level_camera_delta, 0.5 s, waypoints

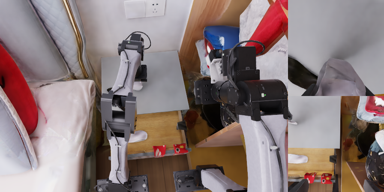R 196 534 246, -5 89 46, 99 1 11, 74. L -51 754 397, -1 100 3, 100 1 1, 55. Camera 844, -2 92 39, 100 2 0

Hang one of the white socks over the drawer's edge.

R500500500500500500501 L462473315502494499495
